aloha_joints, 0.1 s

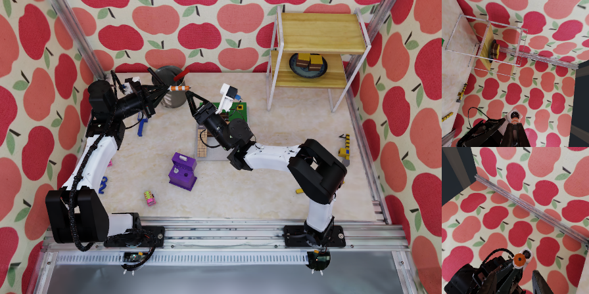R joints 52 105 60 67 8 60, 347 94 342, 68 64 36, 54 -10 -84, 35. L joints 2 75 56 14 56 -99, 374 176 342, 58 -81 -6, 22 9 97, 5. Camera -177 -2 968, 48 1 -87, 0 -100 -1
[0.039, 1.301, 0.970, 0.238, 0.974, -1.724, 0.06, 0.901, 1.829, 1.050, 1.165, 0.132, 1.055, 0.38]

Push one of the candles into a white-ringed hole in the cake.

[0.039, 1.301, 0.970, 0.238, 0.974, -1.724, 0.00, 0.895, 1.876, 1.146, 1.079, 0.140, 1.047, 0.39]
